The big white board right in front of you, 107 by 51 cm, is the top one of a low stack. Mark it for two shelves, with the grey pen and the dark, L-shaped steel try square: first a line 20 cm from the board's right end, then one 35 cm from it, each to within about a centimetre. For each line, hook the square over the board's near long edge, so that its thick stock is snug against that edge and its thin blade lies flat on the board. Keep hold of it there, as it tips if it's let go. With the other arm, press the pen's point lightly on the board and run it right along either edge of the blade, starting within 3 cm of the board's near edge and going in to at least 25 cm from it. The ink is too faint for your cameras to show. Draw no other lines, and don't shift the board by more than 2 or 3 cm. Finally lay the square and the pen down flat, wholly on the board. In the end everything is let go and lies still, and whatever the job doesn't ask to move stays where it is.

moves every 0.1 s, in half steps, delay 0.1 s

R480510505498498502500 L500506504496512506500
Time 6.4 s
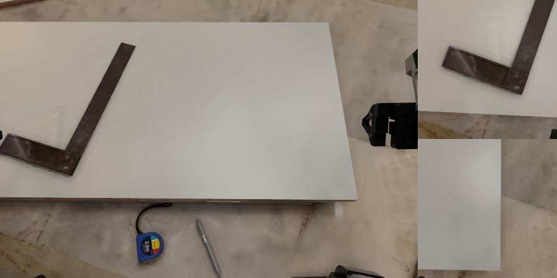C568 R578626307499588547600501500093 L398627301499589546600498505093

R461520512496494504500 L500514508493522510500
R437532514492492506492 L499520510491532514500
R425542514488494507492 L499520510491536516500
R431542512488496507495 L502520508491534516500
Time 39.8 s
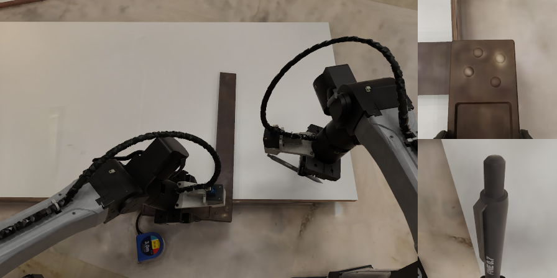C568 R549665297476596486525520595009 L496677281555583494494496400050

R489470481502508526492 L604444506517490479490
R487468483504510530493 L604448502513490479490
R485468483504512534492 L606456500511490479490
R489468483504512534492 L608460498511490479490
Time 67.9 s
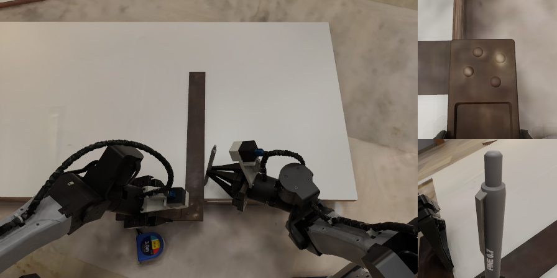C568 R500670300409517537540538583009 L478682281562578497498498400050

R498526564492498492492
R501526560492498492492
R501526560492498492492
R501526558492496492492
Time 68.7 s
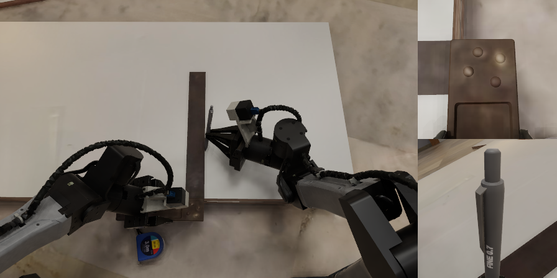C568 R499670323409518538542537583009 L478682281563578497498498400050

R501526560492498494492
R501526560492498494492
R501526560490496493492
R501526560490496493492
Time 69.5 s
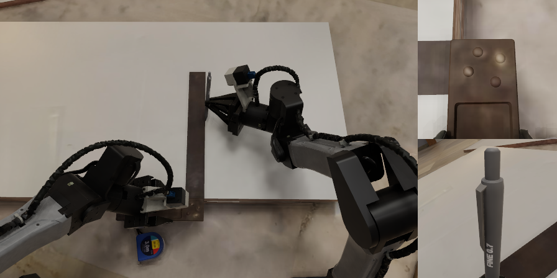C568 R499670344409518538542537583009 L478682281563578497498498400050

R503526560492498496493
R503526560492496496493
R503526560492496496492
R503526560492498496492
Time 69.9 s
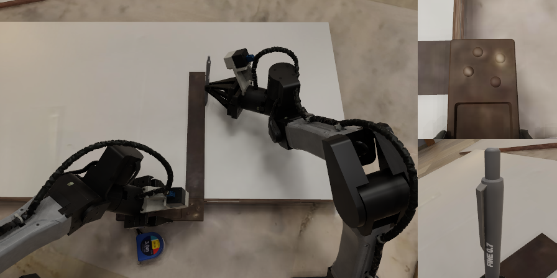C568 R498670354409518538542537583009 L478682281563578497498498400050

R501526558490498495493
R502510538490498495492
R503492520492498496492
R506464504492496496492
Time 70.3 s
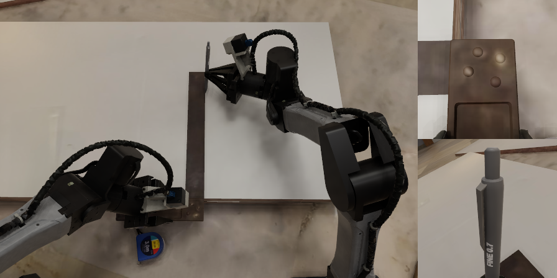C568 R498670361410520538543538582009 L478682281563578497498498400050

R506434500496496496492
R508424500
R510400497
R512388493
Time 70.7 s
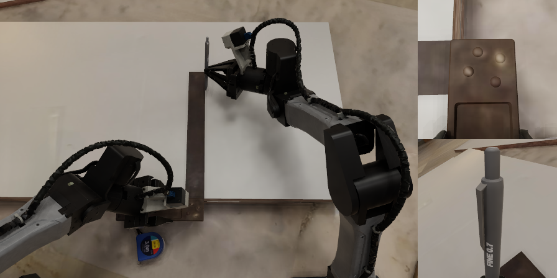C568 R498664361410522536543540581009 L478682281563578497498498400050

R513404491
R516422471
R519444457
R521460447
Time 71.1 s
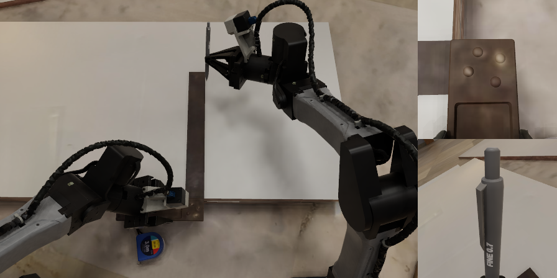C568 R499653359410522537542539582009 L478682281563578497498498400050

R521472451
R518478461 L502498498
R516482467 L504498494502500502490
R514484471 L506498492
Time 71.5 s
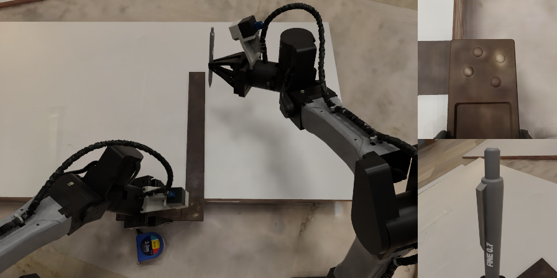C568 R501650353410522536542539582009 L478682281563578497498498400050

R514484473 L507498488502500504490
R513482475 L507498488
R513482477 L505498486
R511480477 L505496484502504504490
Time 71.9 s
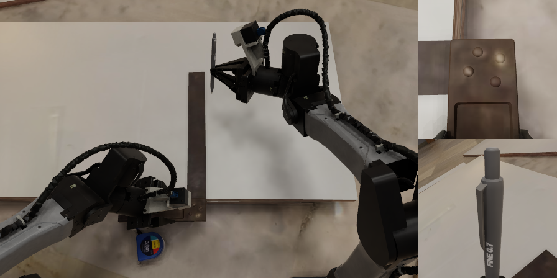C568 R502650349410523536543540581009 L480682281562578498500498400050

R511480481 L503498484502504504490
R509480486 L501498484502504504490
R509482490 L499496486502504504490
R508484492 L497496488502506504490
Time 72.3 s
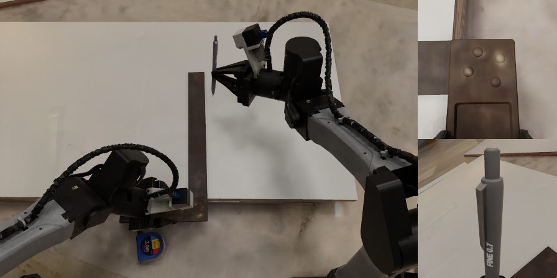C568 R503650347410522536543540581009 L480682281562578499502498400050

R508486492 L497498488502506504490
R508486492 L497498488502506504490
R508484492 L497496486502506504490
R506484492 L497498488502506504490
R506484492 L497496488502506504490
R506484492 L497498488502506504490
R506484492 L497496488502506504490
R508484492 L497496488502506504490
R506484492 L497498488502506504490
R506486494 L497498488502506504490
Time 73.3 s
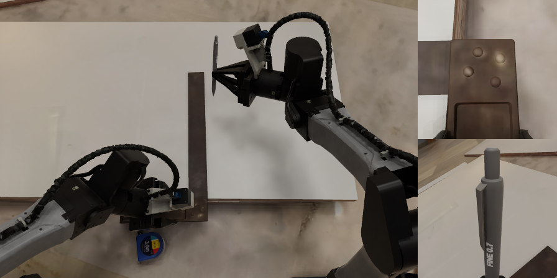C568 R503649347410522536542539582009 L481682281562579499502498400050

R504490494 L497496488502506504490
R504492496 L497496488502506504490
R504492496 L497496488502506504490
R504492496 L497498488502506504490
R504492496 L497496488502506504490
R504492496 L495498488502506504490
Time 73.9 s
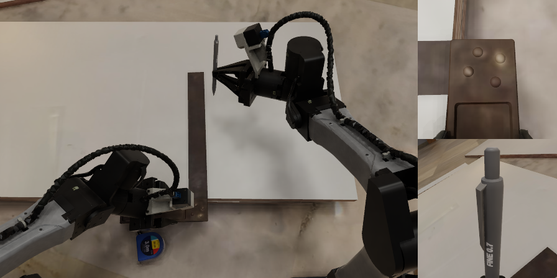C568 R503649347409522536542539582009 L481682281562579499502498400050

R504492496 L495498488502506504490
R504492498 L495498488502508504490
R502496498 L495498488502508502490
L495498488502508502490
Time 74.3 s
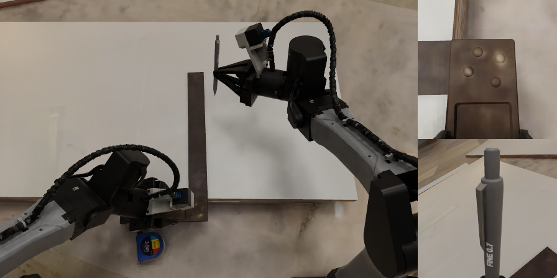C568 R504648346409522536542539582009 L481682281562579499502498400050

L495498488502508504490
L497498488502508504490
R504500504497506490492 L497476488504508502490
R508498508495512480492 L495456488506508502490
R511498511496516472493 L496432504508508500490
R513498513498516466493 L499410522512508497490
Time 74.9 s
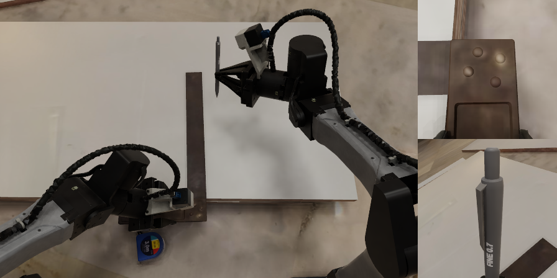C568 R505648347412529538547538580009 L479681280558581500503497400050

R516506509496516466493 L508402529515510491490
R516518503494512466493 L513418555517512487490
R514524495492510463493 L514444569517516489490
R512520493494508464492 L513468579513518491490
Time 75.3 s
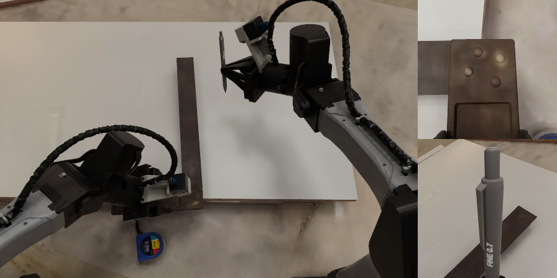C568 R508648348419540543556532576009 L478673287557582504507500400050

R508512494496506472493 L517476557509520490490
R513510489496504470492 L521480553509522486490
R519514485496504464492 L527478556509524482490
R517512485496502466492 L531476558509524480490
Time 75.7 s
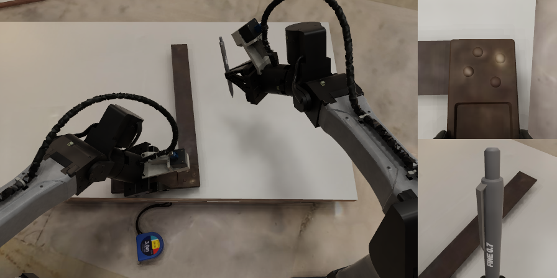C568 R511651346428555543563525574009 L476676300554584504509499400050

R521514477494500460492 L530486544507522480490
R530518472493498454493 L531494522505522480490
R536524462491496447493 L534500504505522480490
R543530454489494445493 L530512500503522482490
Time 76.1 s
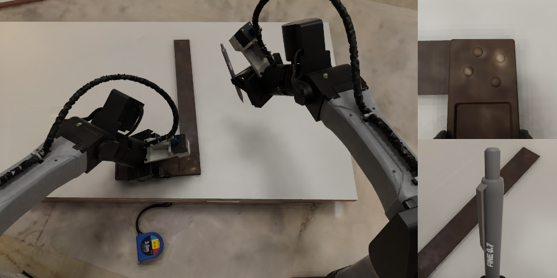C568 R515652343440568541566514574009 L477680306557582502507497400050

R547538449487490445493 L522508497505520486490
R551542447487488445493 L514506493505518490490
R553542445487486445493 L509502488504516494490
R553542443487484445493 L507502486504516496490
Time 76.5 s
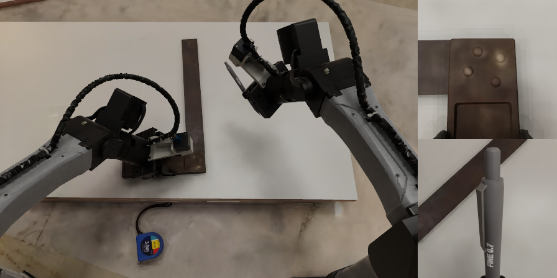C568 R523657336457584533564503576009 L479680307560580501506497400050

R553540441487480445493 L507502486504516496490
R555538441485478447492 L507502486504516496490
R558540439485478447493 L507502486504516496490
R558542437483476449493 L507502486504516496490
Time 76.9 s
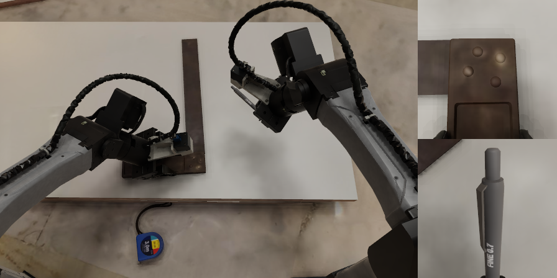C568 R529662330473593526558494582009 L479680307560580501505497400050

R560550433481474449493 L507502486502514496490
R562556429477474449493 L505502486500512496490
R547542447482480461493 L505502488500510498490
R543538452480480465493 L505502488500508498490
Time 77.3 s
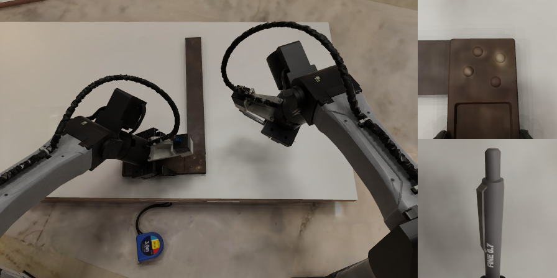C568 R538669321493598516545489589009 L479680307560580501503499400050

R538534458482480467493 L505502488500508498490
R536536458480482469493 L503502490500508498490
R528544462478486473493 L503502490500506498490
R522544469477490477492 L503502490500506498490
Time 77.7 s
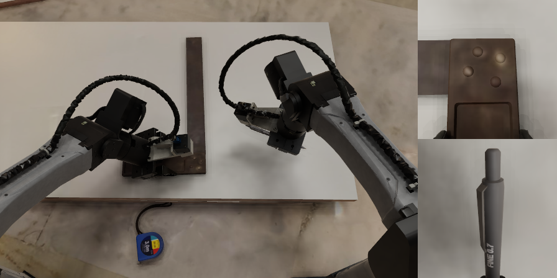C568 R542671318502599512537488592009 L479680307560580501502499400050

R515540475479492481492 L503502490498506498490
R511544477477494483492 L503502490498506498490
R509544476479496485492 L503502490500506498490
R507542476479496487492 L503502490500506498490
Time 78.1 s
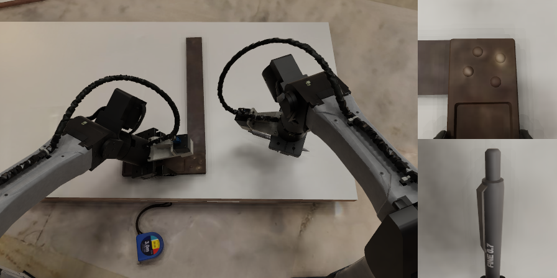C568 R543674317506600507535491593009 L479680307560580501502499400050

R505540478481496487492 L503502490498506498490
R505542478481498487492 L503502490498506498490
R507542476479498487492 L503502490500506498490
R507538478481498487492 L503502490500506498490
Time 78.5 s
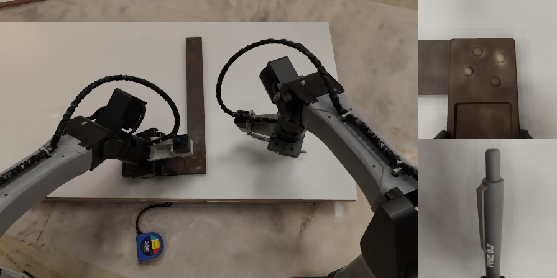C568 R543677317508600505534493594009 L479680307560580501502499400050

R507532478483498489492 L503502490500506498490
R507526478485498489492 L503502490498506498490
R505524478487498489492 L503502490498506498490
R505524478487498489492 L503502490498506498490
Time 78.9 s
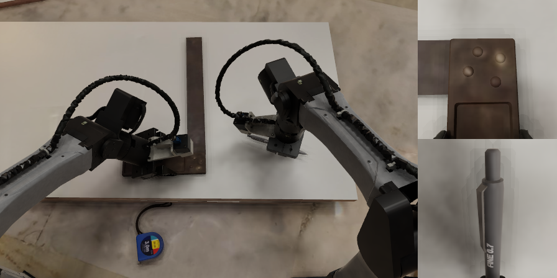C568 R543678317508600503534495594009 L479680307560580501502499400050

R507522478487498489492 L503502490498506498490
R507522480487498489492 L503502490498506498490
R507522480487498489492 L502502492
R505522480487498489493 L502502494
R505522480487498489492 L500502494
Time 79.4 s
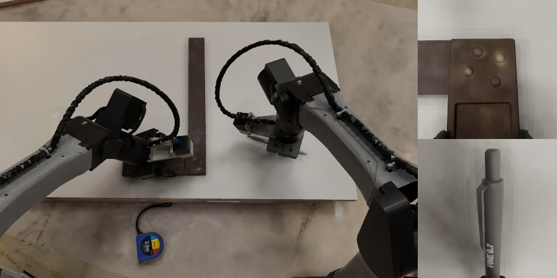C568 R543678317509600503534495594009 L479680307561579500500499400050

R505522480487498489492 L500502496
R505522480486498491492 L500502496
R507522480486498491492 L502502496
R505520482486498491492 L502502496
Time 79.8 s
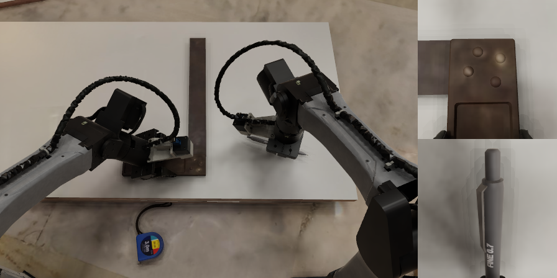C568 R543679316509600502534495594009 L479680307561579499500499400050

R507516482488498491492 L502502496
R507514484488500491492 L500502496
R505514484490500493493 L500502496
R505512484490498493493 L500502496
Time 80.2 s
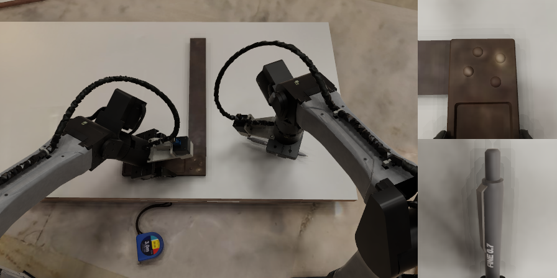C568 R543680316510599501534496594009 L479680307561579499499500400050

R505512486490498493493 L502502496
R505512486490498493493 L502502496
R505512486490498493493 L500502496
R505512486490500493493
R505512486490498493493
R503510488492500494493 L500502496
R503508490494500496493 L502502496
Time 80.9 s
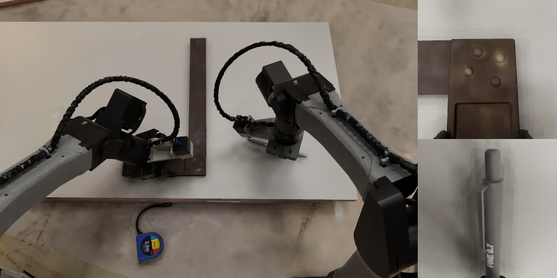C568 R543680315511599499534497594009 L480680307561579499499500400050

R502506492494500496493 L500502496
R502508492494500496492 L500502498
R502506492494500496493
R502506492494500496493
R502506492494500496493 L502502496
R502506492 L502502496
R502506492
R502506494
hold
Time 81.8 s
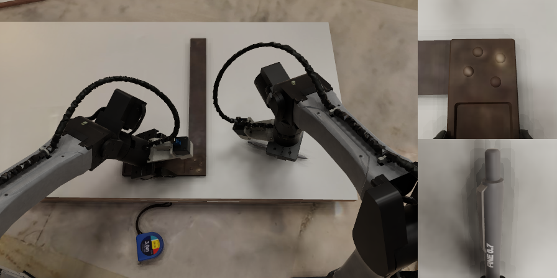C568 R544681314512599497533499594009 L480680307561579499499500400050

hold
hold
R500500498500500500523 L500502498498500500523
R500500498500500500523 L500502498498500500523
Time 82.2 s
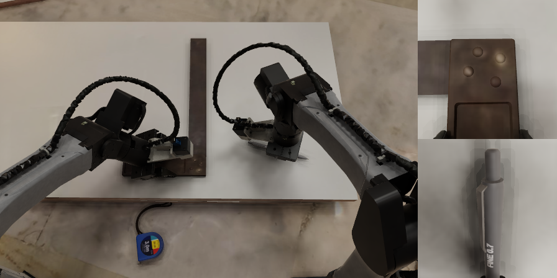C568 R544681314513599497533499594013 L480680306561579499499499400052

R500500498500500500517 L500502500498498500520
L494506498
L490508497496496506500
L490508495496496506500
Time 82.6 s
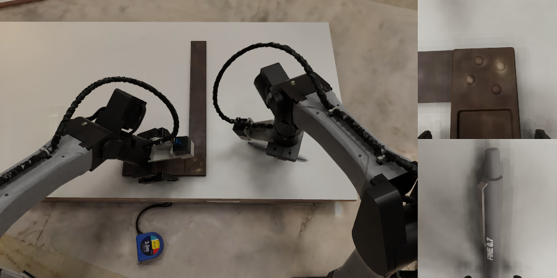C568 R544681314513599497533499594030 L481680307564577499498501400072

R500482498 L490490495496496508500
R500464498 L490472495496496508500
R500442498 L488448495496496508500
R498424502 L488426499498496506500
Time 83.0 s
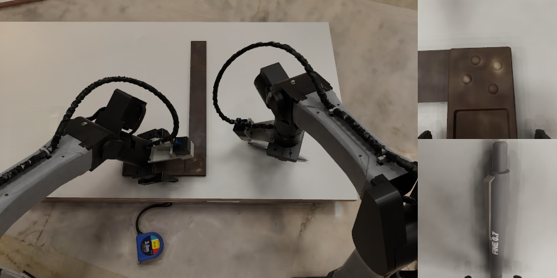C568 R544679314513599496533500594030 L481678306563577498497499400072

R502422494 L484418493500496506500
R507424482 L477420483498496506500
R510432473 L472428472498496508500
R512434469504500502500 L470434470498496508500
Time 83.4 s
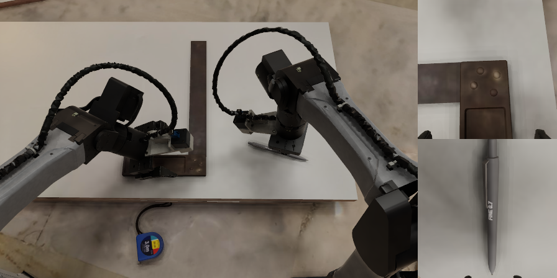C568 R544671314513599495533500594030 L481670306564577498497500400072

R512436469506500502500 L466440470498494508500
R510436471508500502500 L466442472498494506500
R507452480506500502500 L471454480498494506500
R503466490506502502500 L477466489498494506500
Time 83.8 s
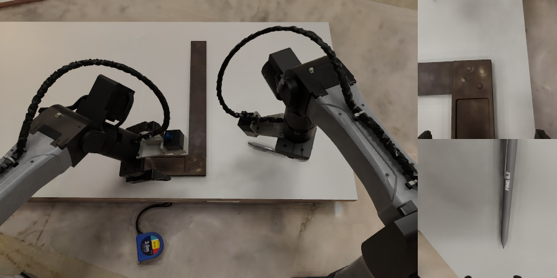C568 R545664309513599496532500595030 L478663302563577497497499400072

R502478496506502502500 L482476493500496506500
R500480500506502502500 L484480495500496506500
R500480502506502502500 L484480497500494506500
R500480502508502502500 L486478497500494506500
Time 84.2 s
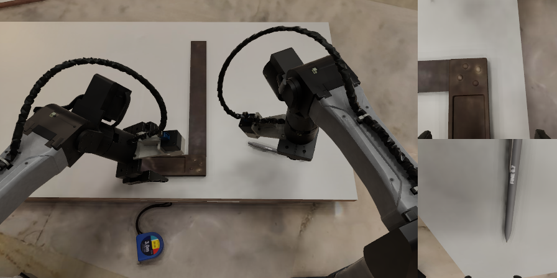C568 R546663308514599495532500595030 L478662301563578496496498400072

R500480502508502502500 L486478499502494506500
R500480504508502502500 L486478499502494504500
R500480504508502502500 L486478499502494504500
R500480504508502502500 L486480499502494504500
R498480504508502502500 L486480499502494504500
R498480504508502502500 L486480499502494504500
R498482502508502502500 L486478499502494504500
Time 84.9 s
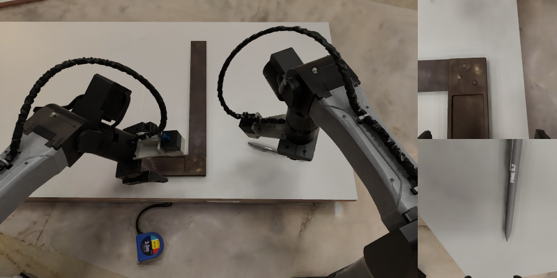C568 R546662308514599496532500595030 L478662301563578496496498400072

R500484502506502502500 L486478499502494504500
R500484502506502502500 L488480499502494504500
R500486502506502502500 L490484499502494506500
R500486502506502502500 L490484501502494506500
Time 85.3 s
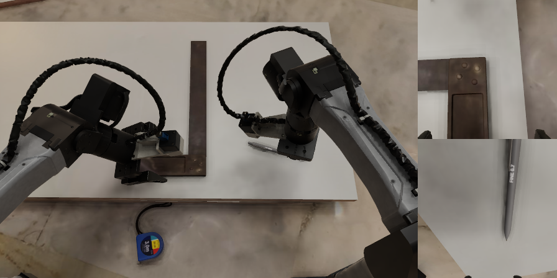C568 R546662308514599496532499595030 L477661301563578497497498400072

R500486502506502502500 L490484501502496506500
R500486502506502502500 L490484501502496504500
R500486502506502502500 L490486501502496504500
R500488502 L488488499500494506500
R500492502 L488488499500494506500
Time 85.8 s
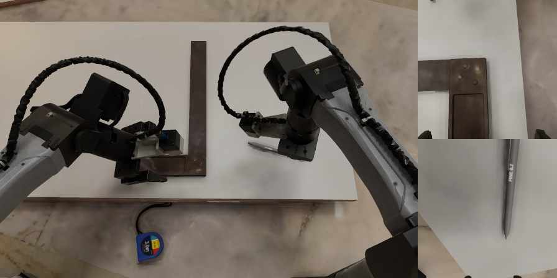C568 R546661308513599498533498594030 L477661301563577497497499400072

R500496502 L488488499500494506500
L490488501502496504500
L490488501502496504500
L490488501502496504500
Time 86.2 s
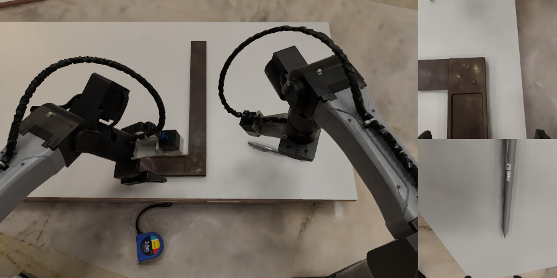C568 R546660308513599498533497594030 L477661301563578496497498400072

L490490501502496504500
L492490504502496504500
L492490504502496504500
L492490504502496504500
L492490504502496504500
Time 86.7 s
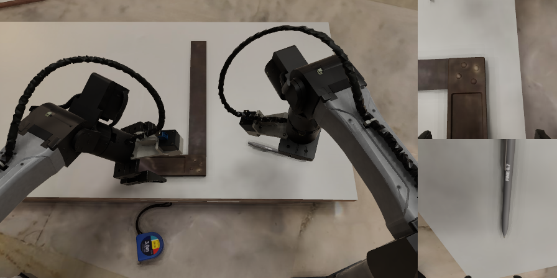C568 R546660308513599499533497594030 L477661301563578496497498400072

L492492504502496504500
L492492504502496504500
L492492504502496504500
L492492504502496504500
L492492504502496504500
L492494502502496504500
L492496502
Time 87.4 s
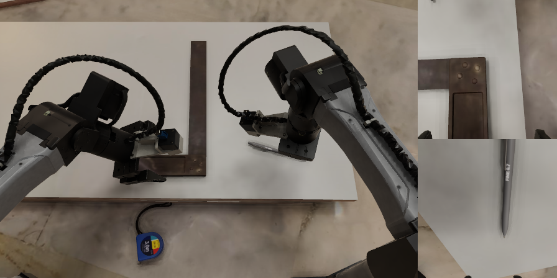C568 R546660308513599499533497594030 L477660301562578497497498400072

L494498502
L496500502
hold
hold
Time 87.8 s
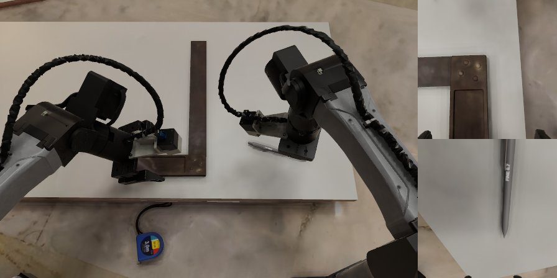C568 R546660308513599499533497594030 L476660301562578498498499400072

hold
hold
hold
hold
